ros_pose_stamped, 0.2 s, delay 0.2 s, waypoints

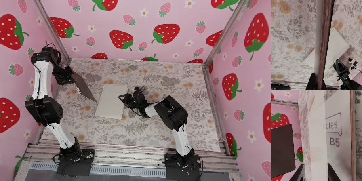R 364 79 53, 46 80 -39, -10 -39 -92, 37. L 368 348 233, 20 -30 -93, 55 -75 36, 6. Camera -145 -46 972, 53 3 -85, 5 -100 0
right_pose: {position: {x: 0.3639, y: 0.0790, z: 0.0534}, orientation: {x: -0.816, y: 0.170, z: -0.170, w: 0.526}}
right_gripper: {position: 0.0372}
left_pose: {position: {x: 0.3685, y: 0.3479, z: 0.2331}, orientation: {x: 0.935, y: 0.304, z: 0.050, w: 0.175}}
left_gripper: {position: 0.0060}

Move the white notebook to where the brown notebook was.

right_pose: {position: {x: 0.3600, y: 0.0402, z: 0.0593}, orientation: {x: -0.843, y: 0.150, z: -0.185, w: 0.482}}
right_gripper: {position: 0.0471}
left_pose: {position: {x: 0.3575, y: 0.3120, z: 0.2367}, orientation: {x: 0.966, y: 0.173, z: 0.096, w: 0.166}}
left_gripper: {position: 0.0000}
